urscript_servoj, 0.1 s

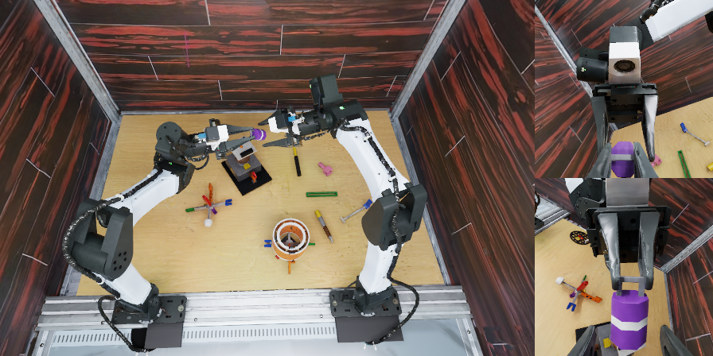R joints 18 110 111 -53 -65 -77, 377 -26 325, -2 94 -34, 87 18 46, 52. L joints -21 98 64 53 62 12, 358 12 352, 11 -98 16, -86 -17 -49, 21. Camera -108 -8 936, 50 -3 -86, -3 -100 1
servoj([0.3123, 1.9114, 1.9389, -0.9168, -1.1338, -1.3522]) # right
rq_move(113) # right
servoj([-0.3620, 1.7028, 1.1173, 0.9305, 1.0734, 0.2172]) # left
rq_move(198) # left

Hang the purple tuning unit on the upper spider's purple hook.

servoj([0.3253, 1.8771, 1.9011, -0.8540, -1.0844, -1.2981]) # right
rq_move(112) # right
servoj([-0.3638, 1.7071, 1.1146, 0.9217, 1.0694, 0.2191]) # left
rq_move(255) # left
